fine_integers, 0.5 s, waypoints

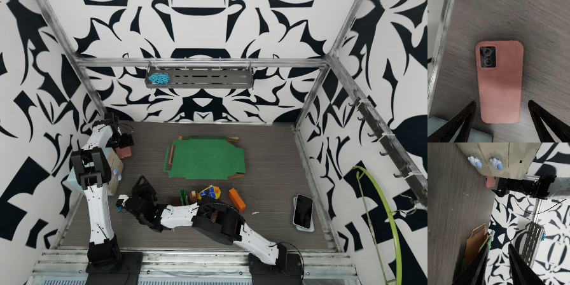R 290 231 135, 92 32 -21, 14 21 97, 32. L 539 429 31, 23 11 -97, 41 -91 0, 89. Camera -114 -63 914, 62 0 -78, 1 -100 1
28971,23128,13480,10087,16840,12200,3212,53894,42923,3144,-29918,-6386,-3918,8928

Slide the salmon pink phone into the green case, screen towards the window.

29003,23075,13503,10090,16842,12166,3220,54792,43459,1389,-29940,-6167,-4203,9060
